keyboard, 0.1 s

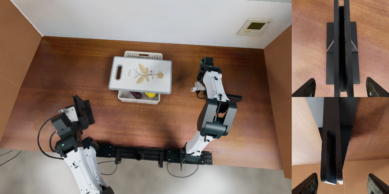R 392 816 323, 64 77 -8, 19 -6 98, 55. L -351 813 166, -22 79 57, 93 1 36, 55. Camera 945, 0 94 33, 100 0 0

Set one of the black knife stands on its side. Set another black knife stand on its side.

R> d3 f4 x1 L> a1 f4 w3 x1
